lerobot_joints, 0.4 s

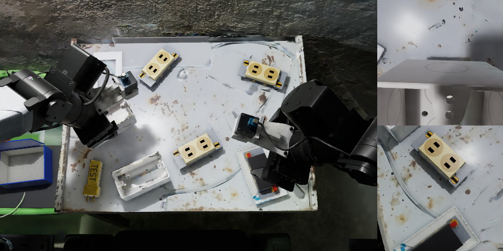R joints 53 78 58 -40 -10 -19, 182 -114 806, 16 51 -84, 96 -27 1, 80. L joints -35 94 60 -42 6 20, 265 194 720, 15 -22 -96, -83 -56 0, 61. Camera -1 -8 1504, 31 4 -95, 1 -100 -3
{"right_j1.pos": 52.6, "right_j2.pos": 77.6, "right_j3.pos": 58.5, "right_j4.pos": -40.2, "right_j5.pos": -10.4, "right_j6.pos": -19.4, "right_grip.pos": 84, "left_j1.pos": -35.0, "left_j2.pos": 94.1, "left_j3.pos": 60.1, "left_j4.pos": -41.6, "left_j5.pos": 5.5, "left_j6.pos": 19.7, "left_grip.pos": 64}

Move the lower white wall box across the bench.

{"right_j1.pos": 52.6, "right_j2.pos": 77.6, "right_j3.pos": 58.5, "right_j4.pos": -40.2, "right_j5.pos": -10.4, "right_j6.pos": -19.4, "right_grip.pos": 85, "left_j1.pos": -34.7, "left_j2.pos": 96.8, "left_j3.pos": 55.9, "left_j4.pos": -35.3, "left_j5.pos": 5.1, "left_j6.pos": 19.2, "left_grip.pos": 61}
